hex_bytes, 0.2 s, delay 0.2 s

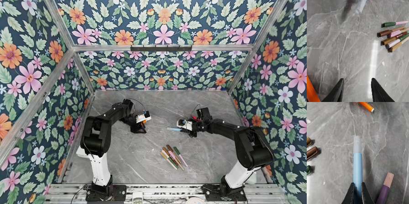R 179 837 455, -66 72 24, 15 -19 97, 14. L -66 822 451, 66 74 -9, 17 -27 -95, 41. Camera 903, -1 77 64, 100 1 0

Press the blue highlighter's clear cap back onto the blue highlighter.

78A8867A57B07EE8B9FFF7A575F77289982A7B98D8
